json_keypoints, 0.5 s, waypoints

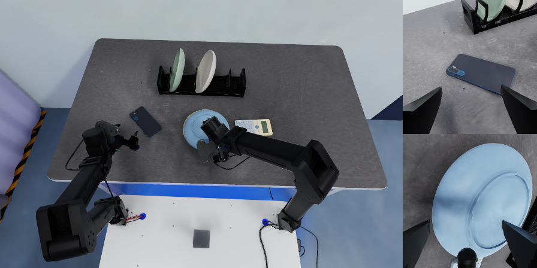R 301 -33 64, 46 18 -87, 81 32 50, 91. L 318 308 94, 83 -23 -50, -32 -94 -11, 75. Camera -99 11 882, 46 0 -89, 3 -100 1
{"right": {"points": [246.1, -54.7, 167.9, 256.4, -50.2, 36.2, 346.1, -14.9, 91.2]}, "left": {"points": [217.5, 335.2, 154.0, 302.6, 263.6, 88.5, 332.9, 352.6, 99.0]}}

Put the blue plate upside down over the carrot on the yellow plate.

{"right": {"points": [253.0, -50.8, 171.6, 264.1, -46.3, 39.8, 354.2, -11.3, 95.9]}, "left": {"points": [217.6, 335.5, 153.7, 302.9, 264.3, 88.5, 332.9, 352.4, 98.8]}}
